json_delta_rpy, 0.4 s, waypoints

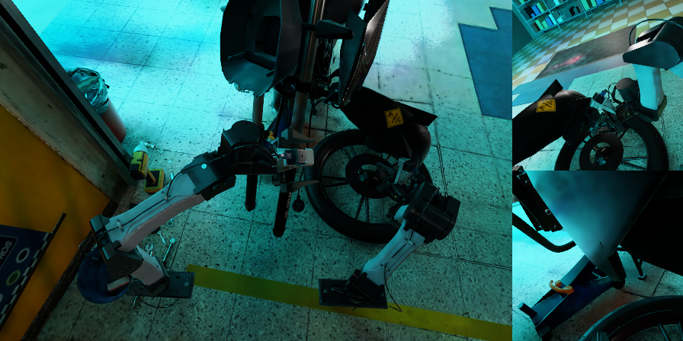R 426 -433 385, 89 45 -3, 44 -88 -20, 0. L 232 -122 716, 16 -97 -19, -90 -7 -42, 92. Camera -105 -13 1268, 49 3 -87, 5 -100 -1

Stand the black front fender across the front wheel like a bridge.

{"right": {"position": {"x": -0.3, "y": -0.4, "z": 3.0}, "rotation": {"roll": -0.4, "pitch": -0.4, "yaw": -0.7}}, "left": {"position": {"x": 21.6, "y": -39.4, "z": -16.0}, "rotation": {"roll": 10.5, "pitch": -19.3, "yaw": 6.1}, "grip": 1.00}}
